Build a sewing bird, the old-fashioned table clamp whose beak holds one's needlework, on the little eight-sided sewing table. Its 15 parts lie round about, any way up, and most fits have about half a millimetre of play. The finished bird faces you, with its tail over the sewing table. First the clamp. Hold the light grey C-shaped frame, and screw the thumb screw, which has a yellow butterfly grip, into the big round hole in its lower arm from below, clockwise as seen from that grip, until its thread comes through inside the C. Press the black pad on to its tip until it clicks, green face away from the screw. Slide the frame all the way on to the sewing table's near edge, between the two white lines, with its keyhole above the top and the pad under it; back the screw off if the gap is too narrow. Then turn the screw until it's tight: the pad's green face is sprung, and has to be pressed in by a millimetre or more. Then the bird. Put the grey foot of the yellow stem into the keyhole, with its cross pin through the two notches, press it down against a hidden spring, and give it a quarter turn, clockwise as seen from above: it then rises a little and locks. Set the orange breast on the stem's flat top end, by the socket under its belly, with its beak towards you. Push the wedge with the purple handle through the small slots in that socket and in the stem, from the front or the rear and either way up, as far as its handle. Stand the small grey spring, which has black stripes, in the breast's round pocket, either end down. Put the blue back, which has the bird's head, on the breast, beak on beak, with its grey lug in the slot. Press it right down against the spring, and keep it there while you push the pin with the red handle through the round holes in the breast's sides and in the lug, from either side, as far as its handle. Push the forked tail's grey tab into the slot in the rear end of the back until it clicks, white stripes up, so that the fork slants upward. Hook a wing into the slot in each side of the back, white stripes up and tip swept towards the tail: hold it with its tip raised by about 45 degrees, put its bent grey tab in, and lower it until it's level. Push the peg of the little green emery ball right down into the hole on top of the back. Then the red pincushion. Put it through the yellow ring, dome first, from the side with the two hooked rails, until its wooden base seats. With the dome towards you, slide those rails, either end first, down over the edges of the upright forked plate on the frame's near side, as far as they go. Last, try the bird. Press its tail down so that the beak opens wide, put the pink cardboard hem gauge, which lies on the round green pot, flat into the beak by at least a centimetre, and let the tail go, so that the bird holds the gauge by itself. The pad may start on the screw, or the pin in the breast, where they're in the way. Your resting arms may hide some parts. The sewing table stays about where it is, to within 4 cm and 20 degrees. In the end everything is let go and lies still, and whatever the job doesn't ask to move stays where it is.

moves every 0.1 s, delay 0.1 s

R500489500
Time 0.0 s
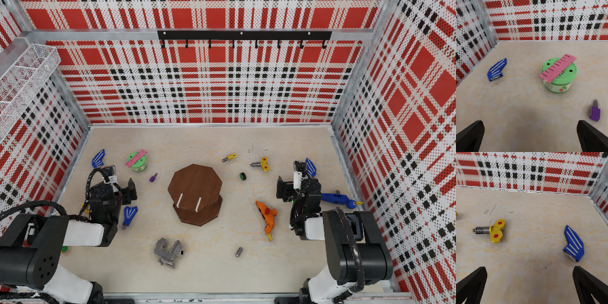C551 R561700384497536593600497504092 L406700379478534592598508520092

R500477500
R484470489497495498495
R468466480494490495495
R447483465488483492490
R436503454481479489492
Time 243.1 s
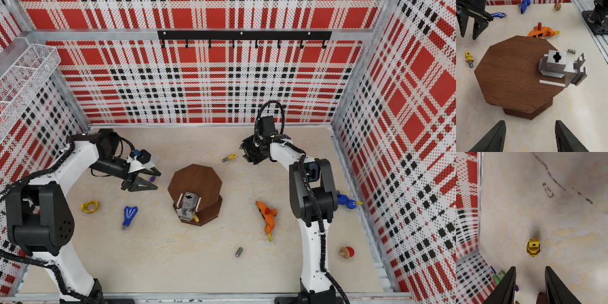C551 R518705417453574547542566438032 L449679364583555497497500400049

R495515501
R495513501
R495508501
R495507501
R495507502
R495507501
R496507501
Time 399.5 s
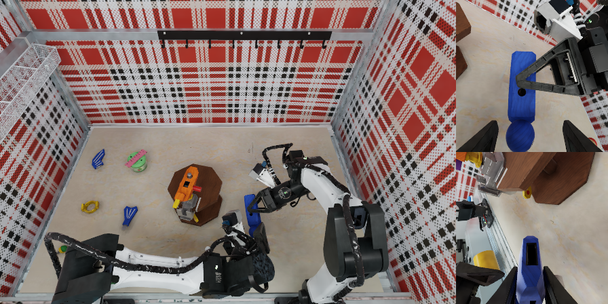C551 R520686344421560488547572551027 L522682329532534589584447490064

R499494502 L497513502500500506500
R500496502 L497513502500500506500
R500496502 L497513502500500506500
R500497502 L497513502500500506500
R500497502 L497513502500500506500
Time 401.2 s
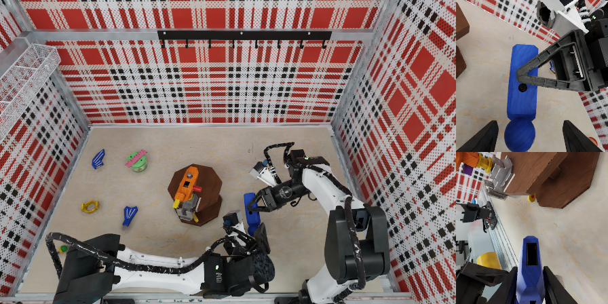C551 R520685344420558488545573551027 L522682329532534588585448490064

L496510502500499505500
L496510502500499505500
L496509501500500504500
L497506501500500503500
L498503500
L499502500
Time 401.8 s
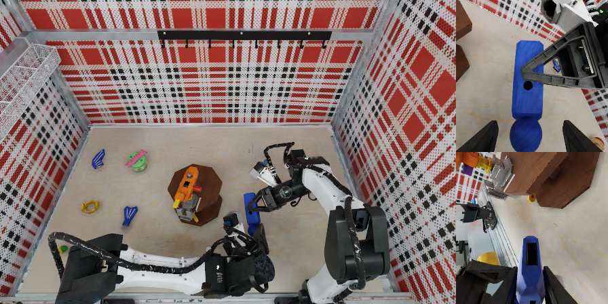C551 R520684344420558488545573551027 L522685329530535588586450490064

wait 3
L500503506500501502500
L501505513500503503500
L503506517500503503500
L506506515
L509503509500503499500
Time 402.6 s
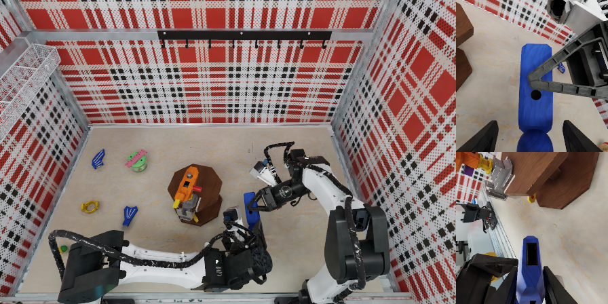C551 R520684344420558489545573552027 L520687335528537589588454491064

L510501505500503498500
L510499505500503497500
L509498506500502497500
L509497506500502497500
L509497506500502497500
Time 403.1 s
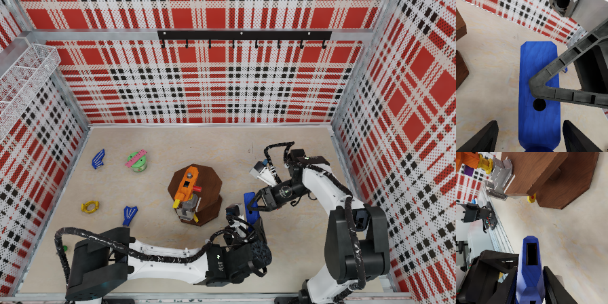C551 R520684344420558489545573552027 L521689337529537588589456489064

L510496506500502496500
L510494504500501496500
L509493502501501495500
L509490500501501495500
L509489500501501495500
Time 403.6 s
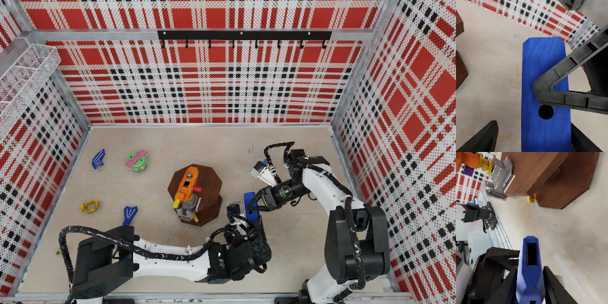C551 R520684344420558489545573552027 L522691339529538588589456489064

L508490500501501495500
L508490500500501495500
L508490500500501495500
L508491500500501496500
L508491499500501496500
L508491500500501496500
L508491500500501496500
L508490500500501496500
L508491500500501496500
L508491499500501496500
L507491499500501496500
L507491500500501496500
L507491500500501496500
L507491499500501496500
L507491499500501496500
L507491500500501496500
L507491500500501496500
L507491499500501496500
L507491499500501496500
L507491499500501496500
L507491500500501496500
L507491500500501496500
L507492500500501496500
L506492500500501496500
L506492500500501496500
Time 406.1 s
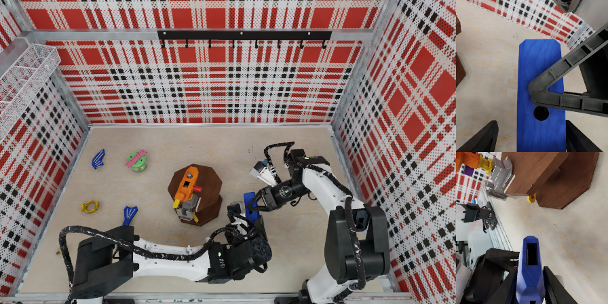C551 R520684344420558489545573552027 L522690339530538588589455489064

L506492500501501496500
L506492500501501496500
L506492500501501496500
L505493500500500497500
L505493500
L504494500
L504494499
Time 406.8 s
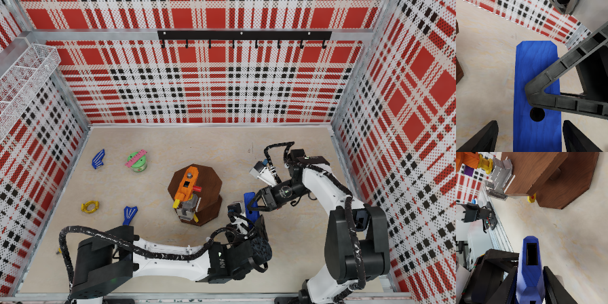C551 R520684344420558489545573552027 L523689339530537588588454489064

L504495499
L504495499
L504495499
L504495499
L504495499
L503496500
L501498500
hold
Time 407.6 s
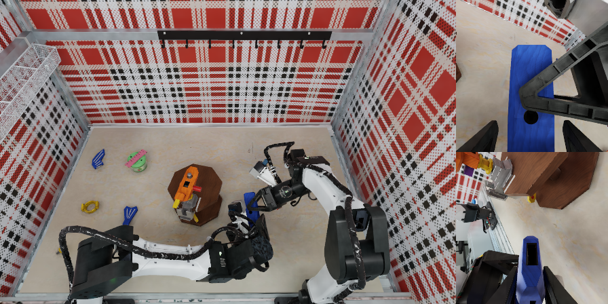C551 R520684344420558489545573552027 L524688339531537588588453489064

hold
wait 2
L501500499500501499460
L501500500500501499460
L501500500500501499460
L500500499500500500465
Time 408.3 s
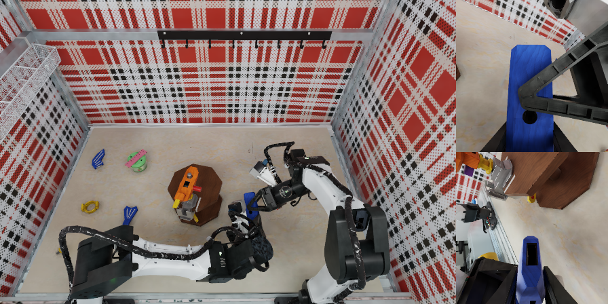C551 R520684344420558489545573552027 L524688339531536588587453489036

L500500499500500500465
L500500499500500500465
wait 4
R500500500500500500514
R500500500499500500514
R500500500500500500513
hold
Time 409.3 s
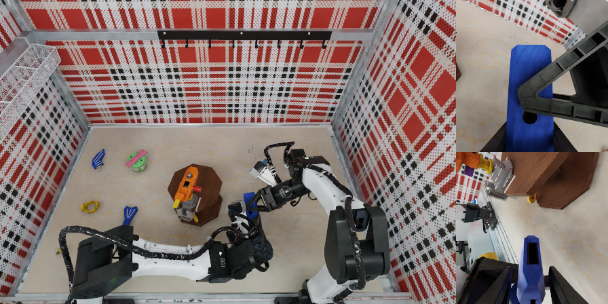C551 R520684344419558489545573552040 L524689339531537588588453489036

hold
hold
R509495501
R517489502
R524484502
R525485499
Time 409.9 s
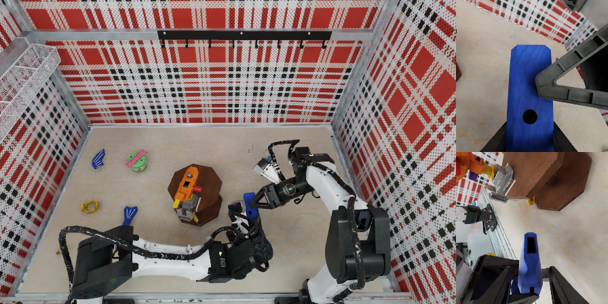C551 R524680347419558493546571553040 L524689339531537588588453489036

R517494494495497499500
R508502491494496499500
R502506489494496499500
R501507492495497498500
R501507494496497498500
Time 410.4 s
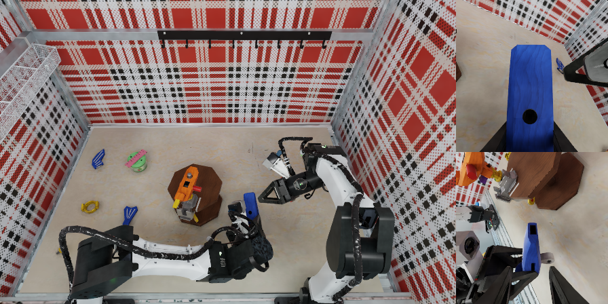C551 R528676347419557492545572552040 L524689339531537588588453489036

R501508495497498498500
R501508496497498498500
R501508496497498498500
R501508496497498498500
R501508496497498498500
R501508496497498498500
R501508496497498498500
R501508496497498498500
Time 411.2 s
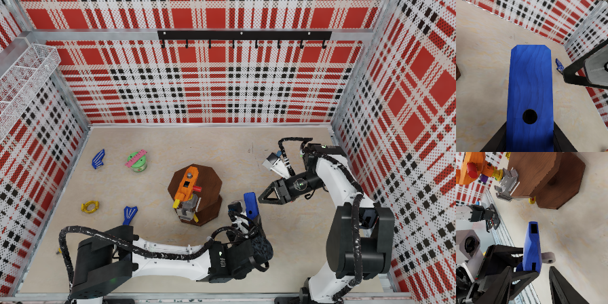C551 R528677346419557491545572552040 L524688339531537588587453489036

R501507497497498498500
R501504497
R501503497
R501502498
R500502499
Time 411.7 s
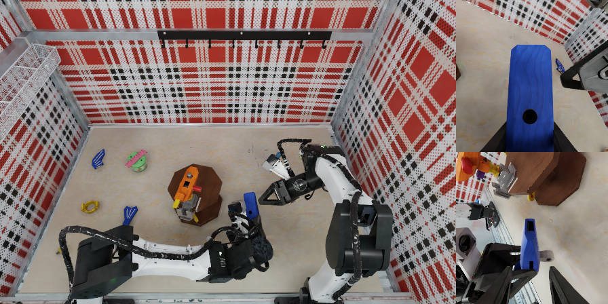C551 R528678346419558489545573552040 L524688339531537588587453489036

R500502499
hold
R500502499
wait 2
R501502499
R501502499
L494499486500505497490
L488497472500510493490
L477490450500516490490
L477473433501520484490
R492498500507500503500 L476452430505513484490
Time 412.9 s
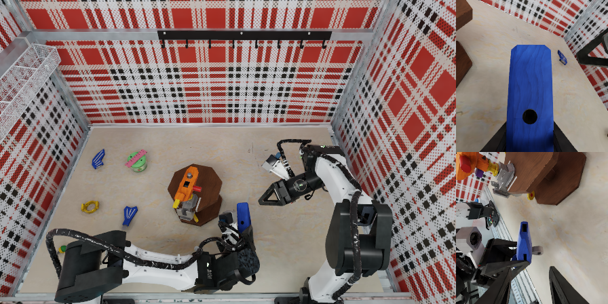C551 R529678346420558489546573551040 L515692327541536584585451479036

R484495500515500507500 L473443435509503487490
R474491501524501512496 L466442456510495496490
R466483504532501516500 L454451476511490506490
R465478509535502518495 L451458505507489517490
R466476514535502518500 L452461524504491525490
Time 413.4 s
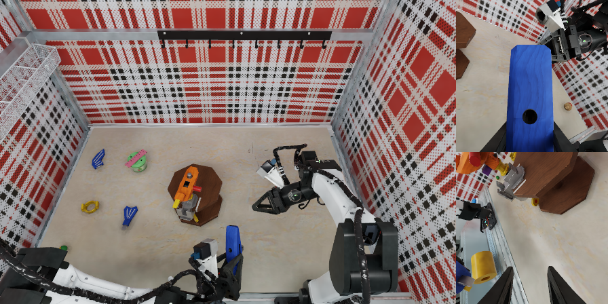C551 R521679342415553500539563567036 L506671306547525585580448470036

R469476516533502518500 L454467538498495532490
R471475517532501518500 L453474547492498537490
R472473516531501518500 L453480549485503541490
R472471514531500517500 L454483547479507542490
R472468512532500517500 L456487540475510538490
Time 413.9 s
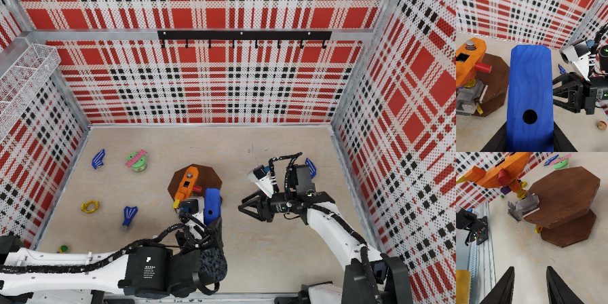C551 R511679343408537515532546583035 L492653328528544585595474483036

R473466511533500517500 L459491533473511535490
R474465511534501517500 L467501524472513531490
R475464511535502517500 L471506518472513527490
R472464511535503517500 L471505515471513521490
R471465510535504517500 L471500515471511517490
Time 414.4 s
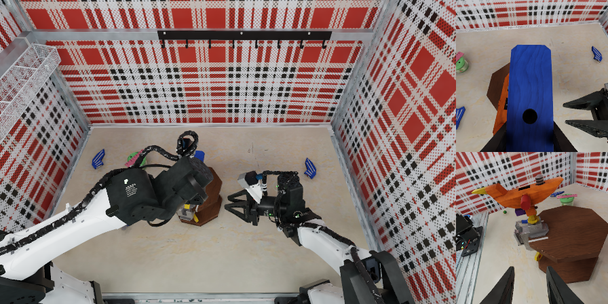C551 R500676344404518520524523594035 L480644347515571569599496484036

R471465511529504515500 L477511507476510512490
R473465512523504513500 L484526497480509510490
R479467511517504511500 L490535486485509508490
R483468510513504509500 L497530486489507505490
R490470509511504508500 L498517489494505501490
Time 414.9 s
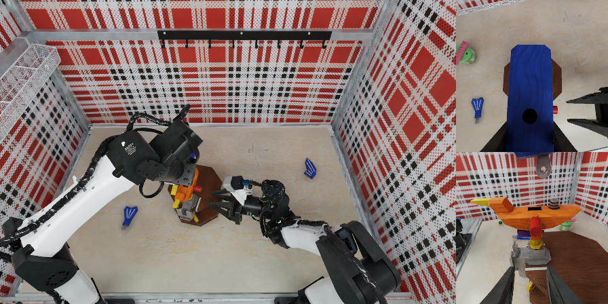C551 R489674346403507522522506597035 L473651352508586551598504478036

R496475506508503507500 L500502492498503498490
R499479505507503506500 L500495494500502496490
R499480504506502506500 L499492494500502496490
R499481503506502506500 L498493493500502497490
R499481502506502506500 L498494493499502497490
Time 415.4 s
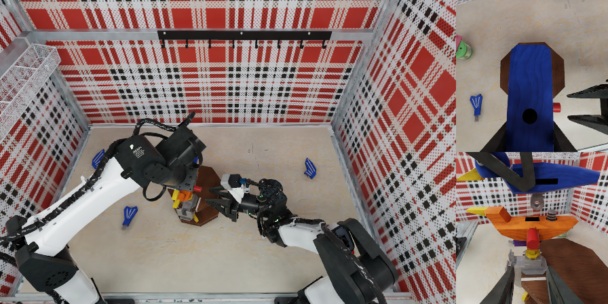C551 R488672347403505524524504597035 L474653351508586550597504477036

R499481502506501505500 L497494493499501497490
R499481502505501505500 L497494493
R499481501505501505500 L497494493
R499481501505501505500 L497494493
R499482501505501505500 L497494493
R499482501505501505500 L497495494
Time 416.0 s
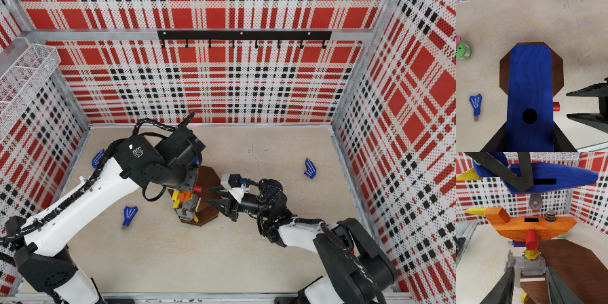C551 R488672348403504524524504597034 L474652351510586550597502476036

R499482501505501505500 L498497496
R499481501505501505500 L498501498
R499482501505501505500 L499504499
R499482501505501505500 L499504499
R499482501505501505500 L498504499
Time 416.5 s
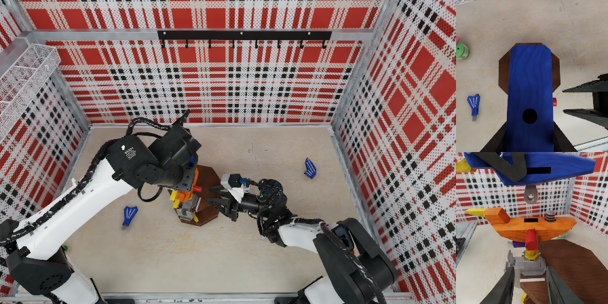C551 R488672348403504524525504597034 L474650350512586550597500476036

R499483501505501505500 L499503500
R499483501505501505500 L499503500
R499484501505501504500 L499502500
R499484501504500504500 L499502500
R499485501504500504500 L499502500
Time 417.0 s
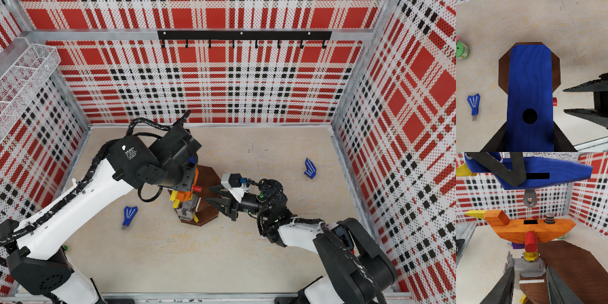C551 R488671348403503525525503597034 L474651350512586550597500476036

R499485500504500504500 L499502500
R499486500504500504500 L499502500
R500486500504500504500 L499502500
R494486502504500504500 L499502500
R488486503505500504500 L499502500
R488486503504500504500 L499502500
R489486504504501504500 L499502500
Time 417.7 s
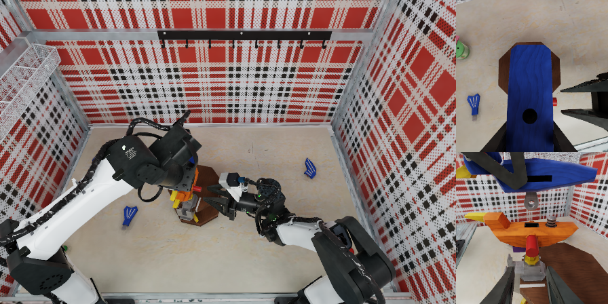C551 R485671348403503523523503597034 L474651350512586550597500476036

R491486505505502504500 L499502500
R491486505505502504500
R491487505504502504500
R492486505504502504500
R493486505504501504500
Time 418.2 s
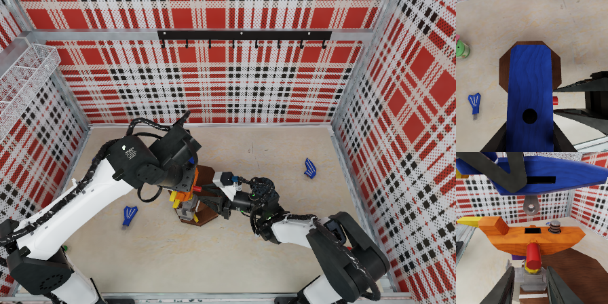C551 R482671349403503524524503597034 L473651349512586549597501476036

R493486504504501504500
R493487504504501504500
R494488503504501504500
R497488503504501504500
R499487502504501504500
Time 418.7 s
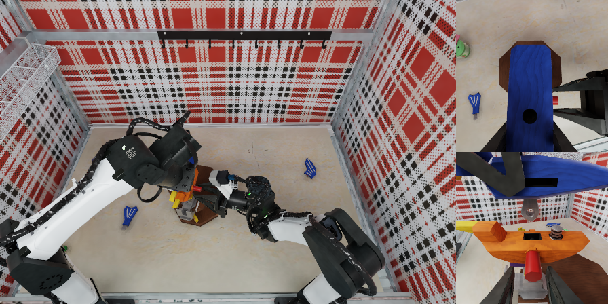C551 R480671350403503524524503597034 L473651349512586549597501476036

R499486502505501504500
R499486502505501504500
R499486502505501504500
R499486502504501504500
R499486502504501504500
R499487501504501504500
R499489501503501503500
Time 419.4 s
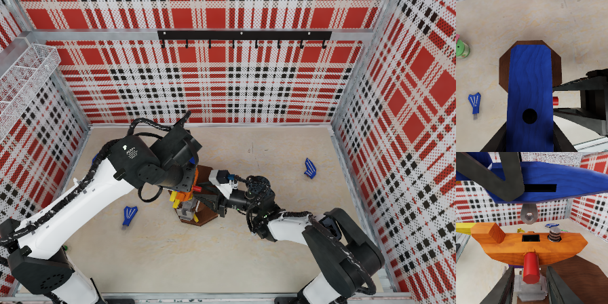C551 R480670350403502524524502597034 L473651350511586549597501476036

R499489500503501503500
R499490500503501503500
R500490500503500503500
R500490500503500503500
R500490500503500503500
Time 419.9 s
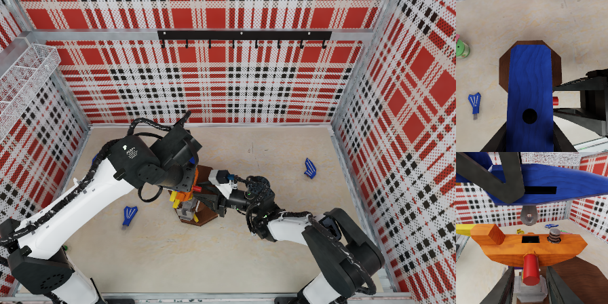C551 R480670350403502525525502597034 L473651350511586549597501476036

R500490500503500503500
R500490500503500503500
R500490500503500503500
R500492500502500503500
R500494500
R500496500
hold
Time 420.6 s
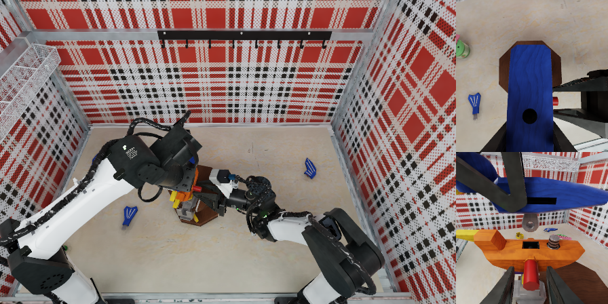C551 R480667350403499525525500597034 L473651350511586549597501476036

hold
hold
R500500500500500500466
R500500500500500500466
R500500500500500500487
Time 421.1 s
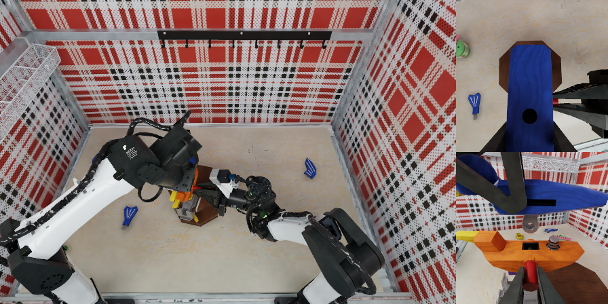C551 R480667350403498525525500597014 L473651350511586549597501476036

R500500500500500500487
R500500500500500500487
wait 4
R502500499
R505500499
R507500498
R509500497
R511500496
R513500495
R514500494
R514501494
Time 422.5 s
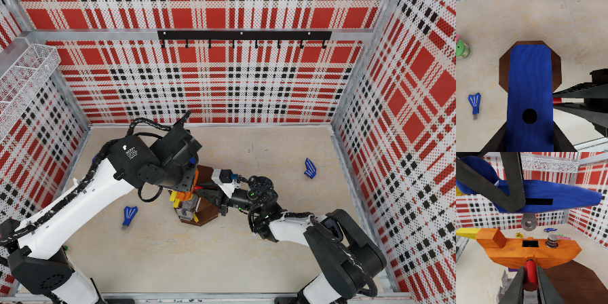C551 R482667350403499525525500597014 L473651350511586549597501476036

R513501494
R513500494
R513500494
R513500494
R511500495
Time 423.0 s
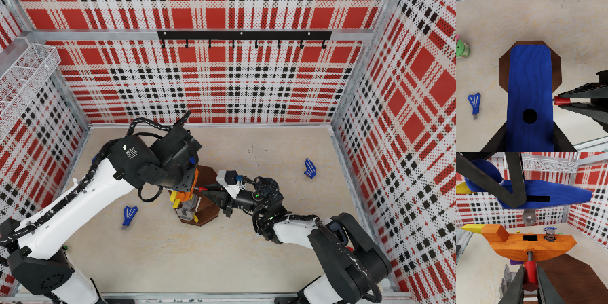C551 R485667349403498525525500597014 L473651350511586549597501476036

R508500495
R506500496
R506500496
R506500496
R506500496
R506500496
R505500496
R504500497
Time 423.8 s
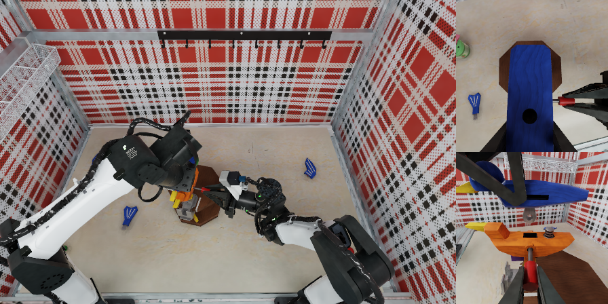C551 R487667348403498525525500597014 L473651350511586549597501476036

R502500498
R501500498
R501500498
R501500498
R501500498
R501500498
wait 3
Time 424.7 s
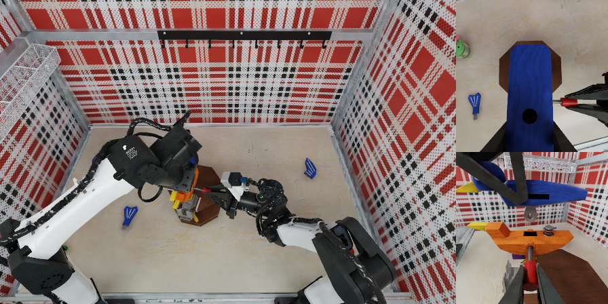C551 R487667348403498525525500597014 L473651350511586549597501476036

hold
L500503500
L500506500
L500508500
L500511500500500501490
L499510499
L499508499
L499504499
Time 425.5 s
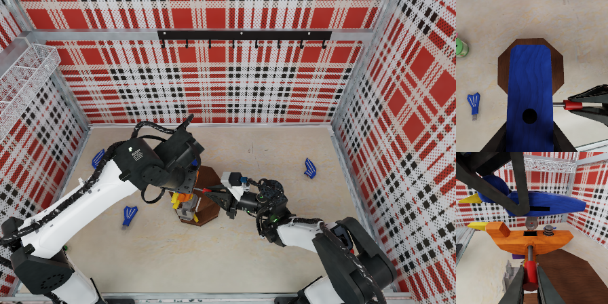C551 R487667348403498525525500597014 L474655350509587548597503476036

L499499498
L498496498502501498490
L498497497
L497497497
L497496497
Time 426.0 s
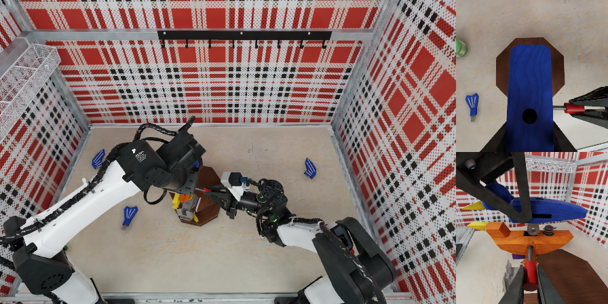C551 R487667348403498525525500597014 L474656351510587548597503476036

L496496496
L496496496
L496496496
L496496496
L496496496
L496496496
L497496497
L499497499
hold
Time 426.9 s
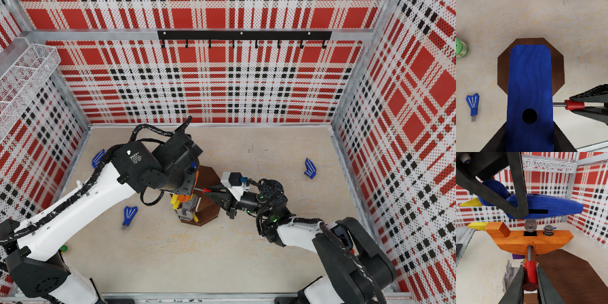C551 R487667348403498525525500597014 L473655350511586550597502476036

L501502500
L501503500
L501503500
L501502500
hold
hold
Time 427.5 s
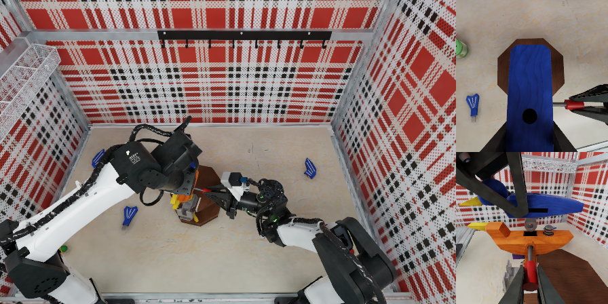C551 R487667348403498525525500597014 L473655350511586550597502475036

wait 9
L500502500
L500502500501500500490
L500503499
L500503499
hold
L498498500
L498498500
L498498500
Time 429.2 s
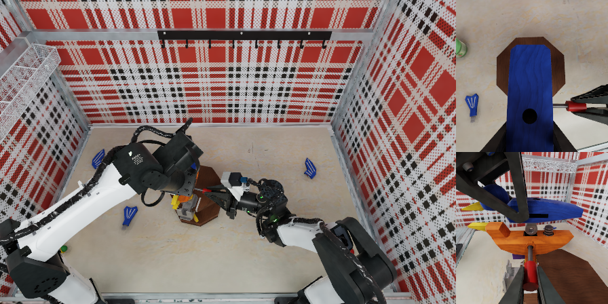C551 R487667348403498525525500597014 L473657350511586549597502475036

L497497500
L497497500
L497497500
L498497499
L498497499
L498497499
L498497500
L498497500
L498498500
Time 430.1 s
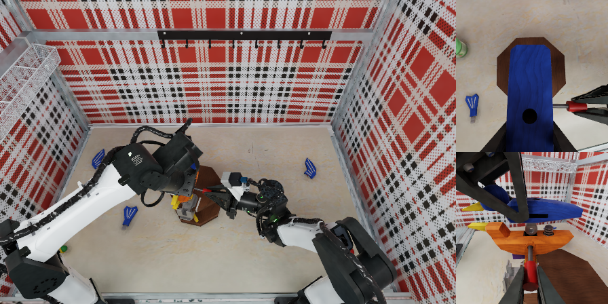C551 R487667348403498525525500597014 L473656350511586550597502476036

L499498500
L499498500
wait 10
L500501499
L500501499501501500490
L501501499
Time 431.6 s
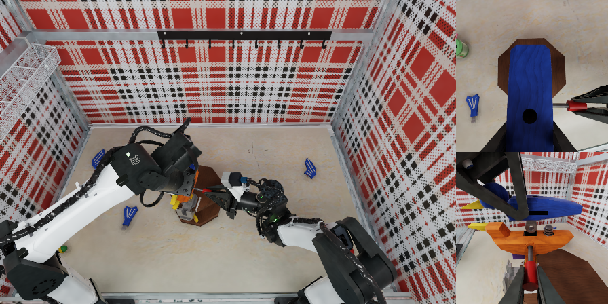C551 R487667348403498525525500597014 L473656350511586550597502476036

L501502499
L502502500
L502503499
L502502499
L501502499
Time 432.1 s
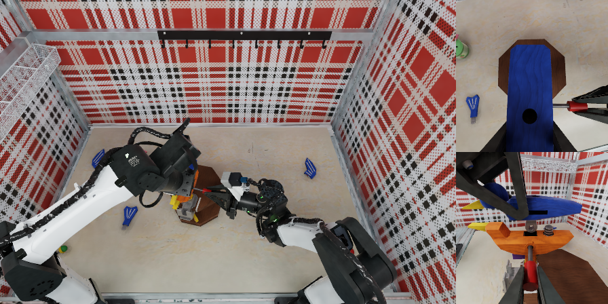C551 R487667348403498525525500597014 L473656350511585551597502476036

L501502499
L502502499
L502502499
L501502499
L501502499
L502502499
L502502499
L501502499
L501502499
L501502499
L501502499
L501502499
L501501499
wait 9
L501501500
L501502500
L501503499
L501504500
L500505500
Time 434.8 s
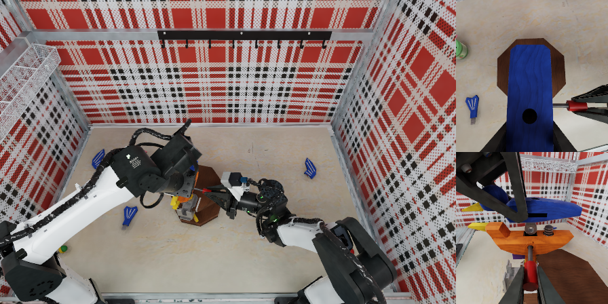C551 R487667348403498525525500597014 L473657350511585551597502475036

L500505500
L500507500
L500507501
L500508501
L500507501
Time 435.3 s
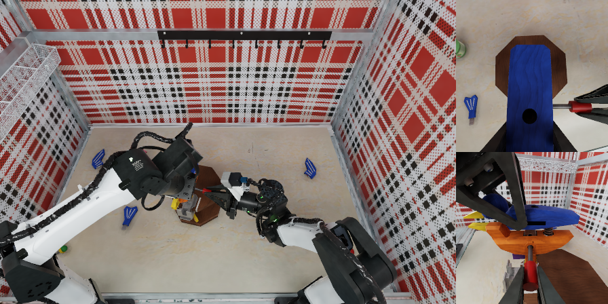C551 R487667348403498525525500597014 L473660349511586551597503475036

L500505501
L500504501
L500504501
L500504501
L500504501
L500504501
L500504500
L500504501
L500504501
L500504500
L500504500
L500504500
L500504500
L500504500
L499504500
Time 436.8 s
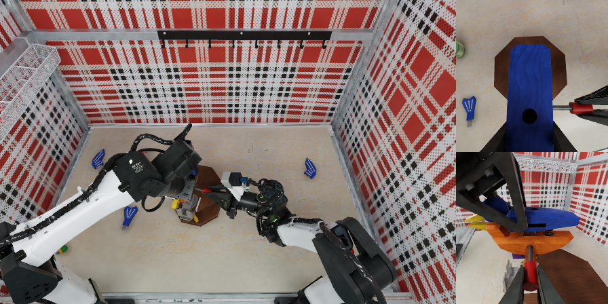C551 R487667348403498525525500597014 L473660350512585552597502475036

L499503500
L499503500
L499503500
L499503500
L499503500
L499503500
L499503500
L499503499
L500503499
L500503499
L498506498497501501490
R500500501 L497510496496501502490
R500501501 L496513494494502503490
L496515491492502504490
